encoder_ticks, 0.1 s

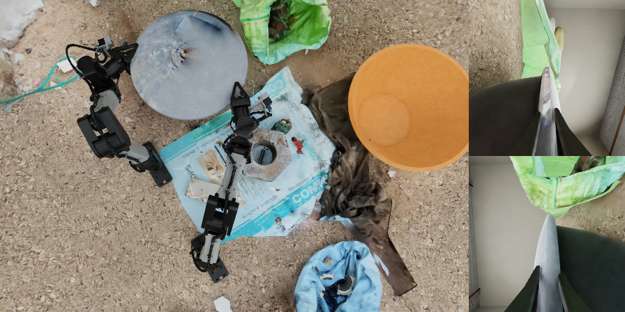R joints 42 131 98 33 -24 91, 441 265 228, 40 92 -1, -2 0 -100, 22. L joints 82 93 46 41 68 -86, 205 586 226, 97 25 -4, 3 4 100, 19. Camera 243 -34 1121, 6 10 -99, 85 -53 0
2529,3543,3163,2419,1771,3080,22,2983,3105,2568,2519,2824,1068,19

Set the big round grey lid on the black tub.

2526,3543,3171,2374,1775,3024,52,2985,3116,2567,2533,2822,1120,51
